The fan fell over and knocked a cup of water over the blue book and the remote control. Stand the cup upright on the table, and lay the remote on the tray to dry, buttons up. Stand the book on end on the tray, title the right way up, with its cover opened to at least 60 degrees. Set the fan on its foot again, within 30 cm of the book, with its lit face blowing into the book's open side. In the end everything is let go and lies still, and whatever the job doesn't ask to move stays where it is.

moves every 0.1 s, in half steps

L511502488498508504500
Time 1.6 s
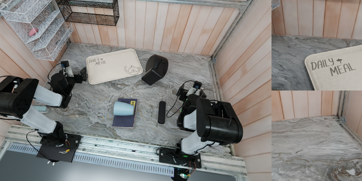C557 R579662359538516591592501461096 L411657390506513599600499494096

L522502479495516507500
L539502459492530512500
L557498447490544516500
L568502438488552520500
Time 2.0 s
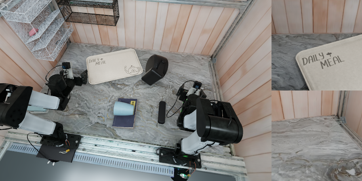C557 R579662359538516591592501461096 L416655385517516597598503482096

L572514434484556521500
L573526431481556524500
L574534427478558524500
L575536424477558525500
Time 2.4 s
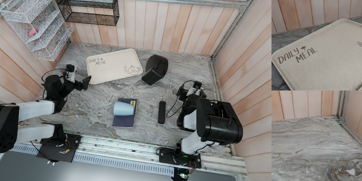C557 R579662359538516591592501461096 L425655376538523589590512458096

L575534424477558525500
L576528423478560524500
L576518425481560521500
L574510427483560520500
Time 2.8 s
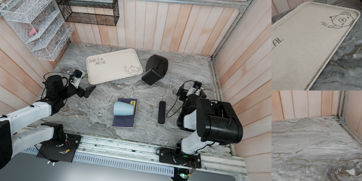C557 R579662359538516591592501461096 L435659365556537574574516435096

L575508424484560521500
L573504422484560521500
L570502422486558520500
L566502420484558519500
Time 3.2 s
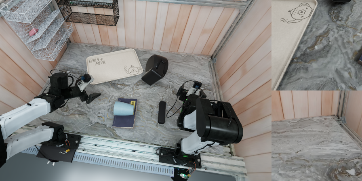C557 R579662359538516591592501461096 L445660355570549552551517416096

L563502420484556519500
L562504421484556519500
L562504421484556519500
L557502425486552517500
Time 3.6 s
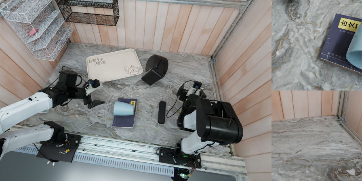C557 R579662359538516591592501461096 L455662344575560529525514404096

L548500433486546514500
L539496444489538512500
L525494461491526505500
L521492466493524504500
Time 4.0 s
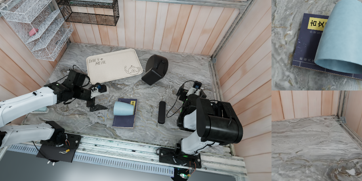C557 R579662359538516591592501461096 L460663337573567513508511401096

L521490469494522502500
L525486471494522502500
L524484472494520500500
L521484475494518500500
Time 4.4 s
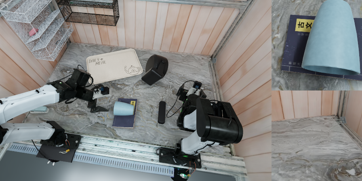C557 R579662359538516591592501461096 L463664334572569506499509400096

L519486476494516500500
L519486476494516500500
L518486477494516500500
L514486483495512497500
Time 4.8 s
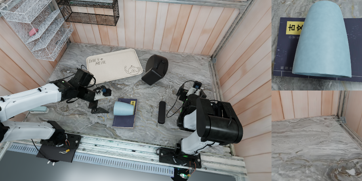C557 R579662359538516591592501461096 L464664332571571501494508400096

L512484487495510497500
L509484489496506495500
L509484489496506495500
L509482489496506495500
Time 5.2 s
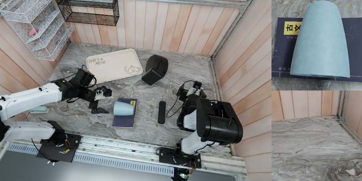C557 R579662359538516591592501461096 L465664332570571500493507401096

L509482489496506495500
L509484492498506494500
L505490493
L502496496
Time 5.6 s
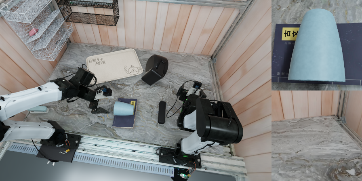C557 R579662359538516591592501461096 L466662331572570497490506401096

hold
hold
hold
hold
L515512503498500501500
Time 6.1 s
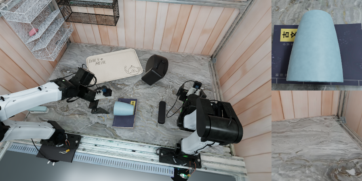C557 R579662359538516591592501461096 L466662330572569496490506401096

L530526501497502503500
L545540501
L549540506497498503500
L546534511
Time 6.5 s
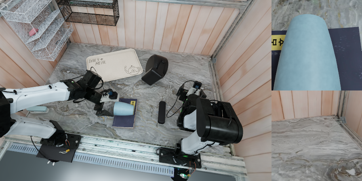C557 R579662359538516591592501461096 L472667328570570490484502401096

L533528514501492502500
L526522515503492500500
L520522514503492500500
L519524513504492502500
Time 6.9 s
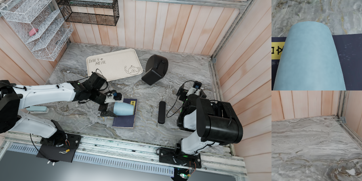C557 R579662359538516591592501461096 L476670329571570490484501401096

L516524510504492502500
L513524510503492503500
L512524508503492503500
L508528506501492504500
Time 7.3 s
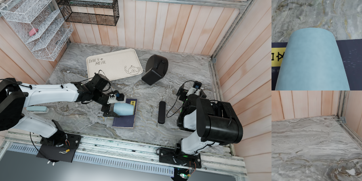C557 R579662359538516591592501461096 L479672329571570490484502401096

L507524505501492504500
L502520506501492504500
L498518507501492504500
L495518507501492504500
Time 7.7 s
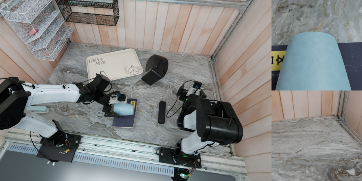C557 R579662359538516591592501461096 L481672329571569491485503401096

L495518507501492504500
L494518505501492504500
L493520504500492506500
L493518501498494504494
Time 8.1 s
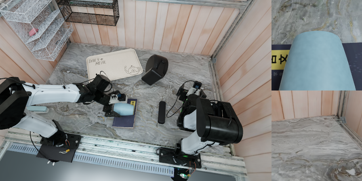C557 R579662359538516591592501461096 L481673330571570493487503401095

L494514500498496504494
L497506500498498501488
L500502500500500500488
L499500498500500500488
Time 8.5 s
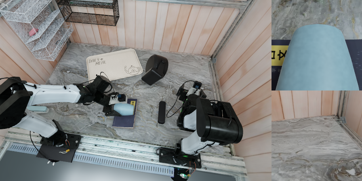C557 R579662359538516591592501461096 L480675330570571494488503401079

L499500498500500500488
L499500498500502500488
L499500498500502500488
L499500498500502500494
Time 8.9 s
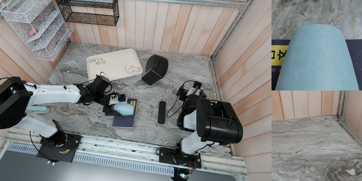C557 R579662359538516591592501461096 L480675330570571494488503401076

L499500498500502500494
L499500498500502500494
L499500498500502500504
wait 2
R493502495493496504469 L499480498
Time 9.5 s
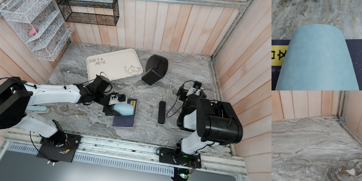C557 R579662359538517591592500461089 L480675330570571494488503401076

R485502492484494506469 L497460500501500502500
R471504485472488510483 L484446503505504512500
R463514481460486515500 L473432512514508520500
R454532479447482521500 L463432521523514528500
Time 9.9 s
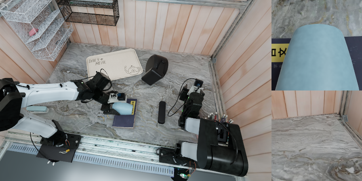C557 R576657357535523591593500464065 L478669330566575493485504401077

R448550476438480523500 L446450520525516536500
R446562467431480524500 L430470517527518545500
R444566461428482524500 L423478518528518549500
R444558458431484524500 L422476519528518549500
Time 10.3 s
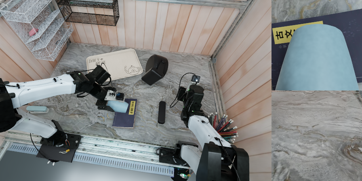C557 R570659355524548584596501473065 L471664332549587497473511404077

R444548456434484524500 L423474523531518549500
R447540453437486522500 L423474523531518549500
R447534453437488522500 L423478523531520549500
R446532451437488519500 L423480523531520549500
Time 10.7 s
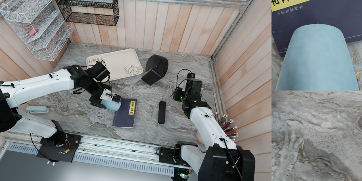C557 R563662351513571569598503479065 L460662335529596505462517409077

R446532449437490519500 L426482524531520549500
R448528447437492519500 L426484524531520549500
R449524446438492516500 L427484528531520549500
R451520445438494516500 L428484529533520551500
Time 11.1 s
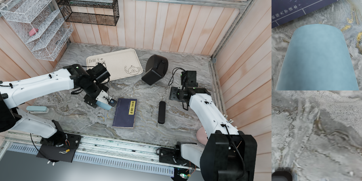C557 R556665347504588548598505483065 L451662338507598516448518416077

R449518443438494513500 L429486531534520550500
R451516442438496513500 L429488531534520550500
R451514442437498512500 L426494531533520551500
R454512439437500509500 L423500526531518552500
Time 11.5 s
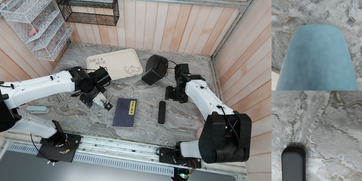C557 R549667343498597523599506485065 L442663342489595530436516425077

R453508438436500507500 L421502525531518552500
R453506435434500506500 L423500526533520551500
R456504432433502504500 L425500529535520551500
R456502430433502501500 L433498533536520546500
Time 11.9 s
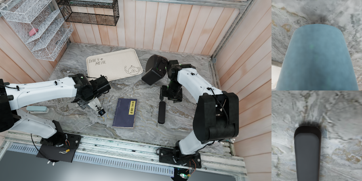C557 R542668340495600496599504485065 L431667343470586541426506433077

R458498428433502501500 L442496533536520543500
R471494438448502500500 L461488531530514530500
R486490449463504500500 L474492528527510522500
R495486457476504499500 L481496524523508515500
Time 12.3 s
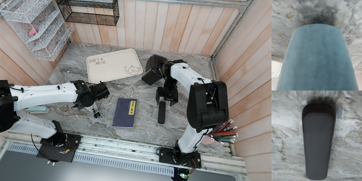C557 R537670335494597478599502484065 L426669346461577551421501439077

R497486466482502500500 L481502518520506514500
R498488473486502499500 L486504514515504511500
R498488476486502499500 L493500514512502508500
R499490477487500498500 L495502512511502507500
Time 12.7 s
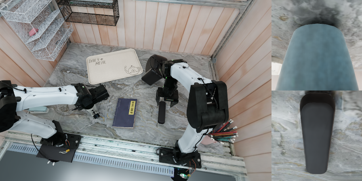C557 R537668334494597475599502483065 L425672347461574555420502441077

R500492482490500498500 L492506509509502508500
R500498484492500499500 L491508508508500509500
R501500492 L492506506506500508500
L492502506506500508500
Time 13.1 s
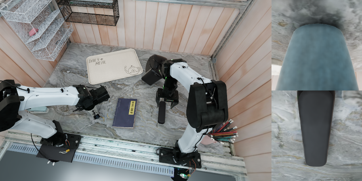C557 R537668331495595471599500483065 L425673347460572557419501442077

L491502505507500505500
L493502504504498505500
L493502504504498505500
L493502504504498505500
L493502504504498505500
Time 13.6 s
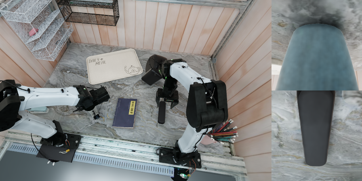C557 R537668331495595470599500483065 L425673347460572557418501442077

L493502504504498505519
L493502504504498505519
L491500502504498505514
L490496503
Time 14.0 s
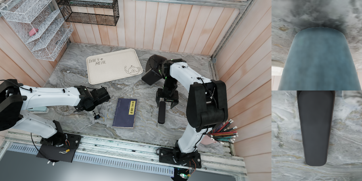C557 R537668331495595470599500483065 L425674347460572557418501442095

L491494502
L493494501
L493496501
L494496500
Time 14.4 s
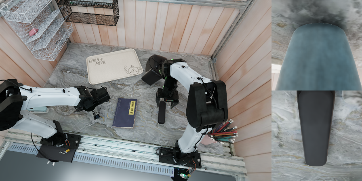C557 R537668331495595470599500483065 L424674348459570558418501442095

L496498498
hold
hold
hold
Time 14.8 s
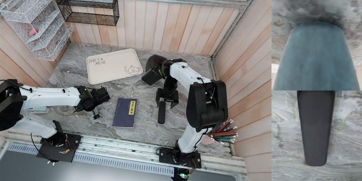C557 R537668331495595470599500483065 L424674348459570558419500442095

hold
hold
R498522494504500499500 L511482485
R497542487509500498500 L521464472
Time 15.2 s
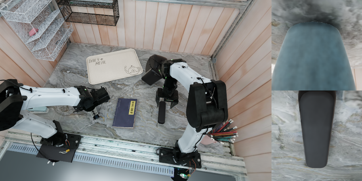C557 R537669332494596471599501483065 L423673346457570558419499441095

R496566477512500498500 L534446456499498496500
R495570473514500498500 L542436451501496492500
R493560485518500500500 L532446452499492490500
R493552498516500500500 L521466454495488488500
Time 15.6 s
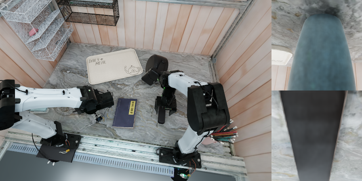C557 R537680326495596473599501484065 L430665341460570559419503442095

R494546502516500500500 L515482459494486487500
R496540501512500498500 L516490466494486484500
R496538495507500499500 L520492470494488484500
R497526497 L518494477494490487500
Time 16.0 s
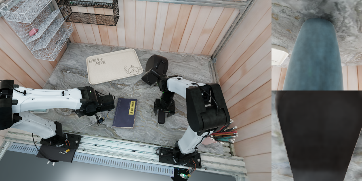C557 R536685326494597478599503484065 L432663337461573556423507437095

R500518497 L520498480494490484500
R502512493 L520504480493490482500
R501510489 L523506481494490481500
R503510485 L527506480495490478500
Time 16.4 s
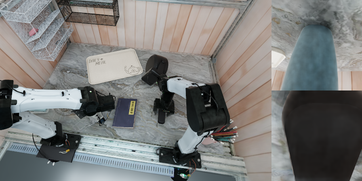C557 R535686327493598480599503484065 L432664335462575553427510433095

R503510485 L527506480496490477500
R502506487 L527504482496492480500
R503502495 L524502488496496483500
R503502497 L522500492497498487500
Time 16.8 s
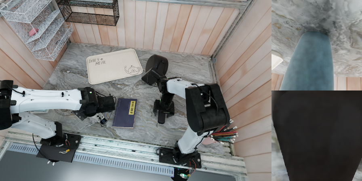C557 R535687326494598479599503484065 L433665333463578551430513430095

L520500493498500488500
L519498494498500488500
R500500500502500499460 L519498494497502490500
R500500500500500500460 L517498496498502491500
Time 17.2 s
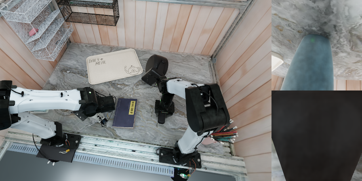C557 R536687326495598479599502484044 L434665332466579551431515430095

R500498500500500500460 L514498498498502494500
R500498500500500500461 L510498499
R500498500500500500461 L506498500
R500498500500500500461
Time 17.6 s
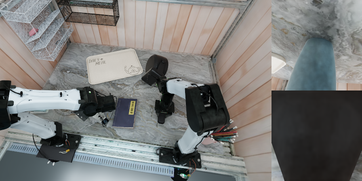C557 R536687326495598479599502484040 L436665332468580550431516430095

hold
hold
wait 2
R500482500 L501496504500494494473
R500466500 L502492506499486490473
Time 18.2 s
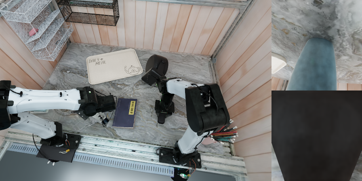C557 R536687325495598478599501484040 L437665332468581550431517430076

R497442505503498500490 L508484509498474479484
R492420515508496501490 L509480514495462470500
R480414532518488503490 L507476515494456465500
R473418539524482503490 L505476512494454465500
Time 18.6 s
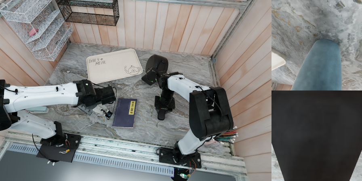C557 R534677329495599484599503487040 L439661335473585545446525420068

R465428548530474501490 L506478508492454465500
R461436556535470502490 L506480508492452465500
R472452544528476502490 L503486503492464475500
R471452553531476503490 L505486503492464475500
